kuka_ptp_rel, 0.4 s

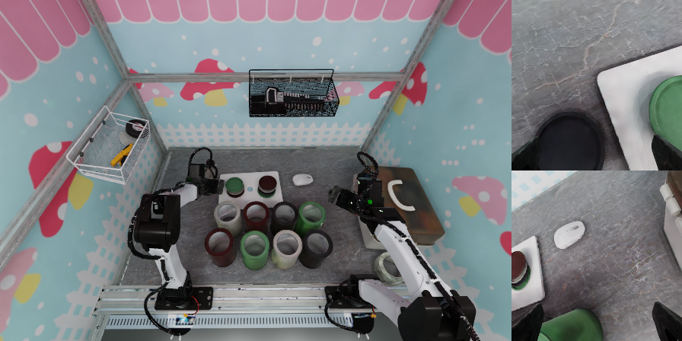R joints 1 61 47 -31 -4 24, 316 -289 171, 70 7 -71, -24 -91 -33, 99. L joints -3 107 62 -2 8 8, 475 253 50, 65 -18 -74, -26 -97 1, 99. Camera -115 47 878, 63 0 -78, -1 -100 0

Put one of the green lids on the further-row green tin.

L: PTP_REL {A1 -3.73, A2 0.98, A3 1.20, A4 0.19, A5 4.94, A6 4.59}
L: GRIP(99.8)
